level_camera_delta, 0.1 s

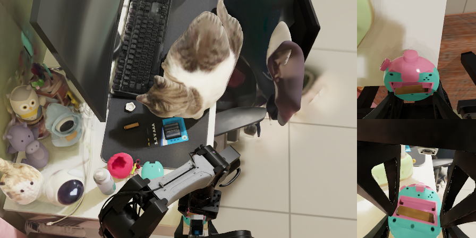R 47 1206 280, 1 30 95, 100 0 -1, 69. L 48 1180 289, -8 96 -28, 98 2 -21, 54. Camera 1219, 0 90 44, 100 0 0

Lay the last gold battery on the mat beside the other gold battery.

R500500500500500500494 L498504500500501502499
